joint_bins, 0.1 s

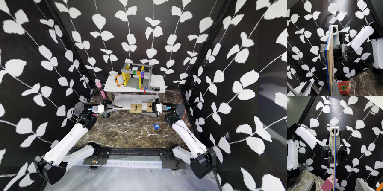R joints 25 63 54 51 -73 7, 158 -58 458, -19 96 21, 84 5 53, 55. L joints -24 55 52 33 68 4, 154 73 453, -7 -98 19, -85 -4 -53, 3. Camera -125 -57 908, 64 0 -77, 2 -100 2

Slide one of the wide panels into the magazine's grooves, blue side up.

134 127 133 111 133 115 156 128 128 129 125 128 128 0
